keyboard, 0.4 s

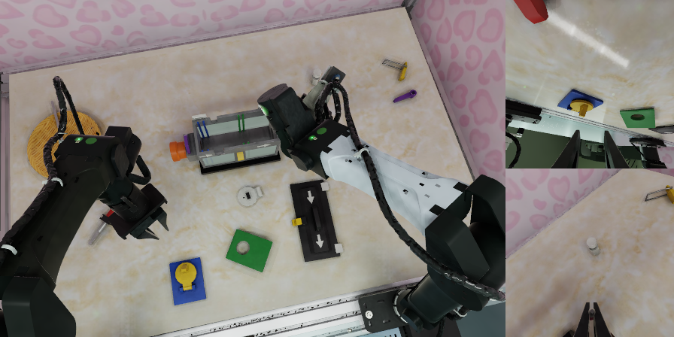R 124 645 341, 24 59 77, 86 25 -45, 4. L -190 679 61, 30 87 -39, 71 7 70, 23. Camera 767, 0 96 28, 100 0 0

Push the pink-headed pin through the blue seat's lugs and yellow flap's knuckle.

R> a25 r20 s34 i1 q2 j6 x4 L> a9 r3 w10 k1 q8 j1
